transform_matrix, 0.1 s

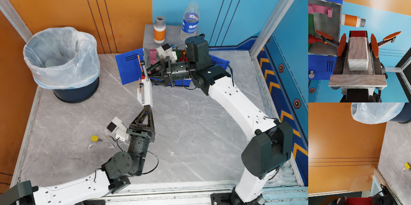R 397 23 308, 3 98 -21, 8 -22 -97, 28. L 271 24 294, 94 -28 17, -11 22 97, 22. Camera 2 18 860, 47 -3 -88, -5 -100 0
right matrix: 0.996 0.081 0.033 0.397 -0.015 -0.216 0.976 0.023 0.086 -0.973 -0.214 0.308; gripper: 0.028
left matrix: 0.310 -0.114 0.944 0.271 0.935 0.217 -0.280 0.024 -0.173 0.969 0.174 0.294; gripper: 0.022

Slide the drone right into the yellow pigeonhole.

right matrix: 0.996 0.082 0.033 0.397 -0.014 -0.215 0.976 0.020 0.087 -0.973 -0.213 0.309; gripper: 0.043
left matrix: 0.309 -0.113 0.944 0.270 0.936 0.212 -0.281 0.024 -0.169 0.971 0.171 0.292; gripper: 0.000
